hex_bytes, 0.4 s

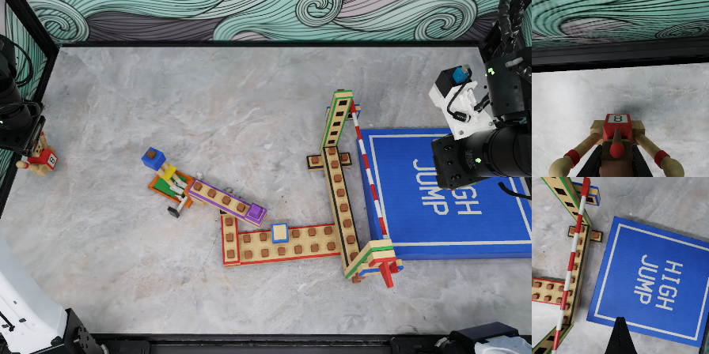R 261 483 278, -9 89 45, 96 -4 28, 0. L -472 627 387, -24 97 -3, 7 5 100, 26. Camera 717, 0 89 45, 100 0 0

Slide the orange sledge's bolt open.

91C5B993784B89D5CEFFF5F88085F27C880F8F2DD5
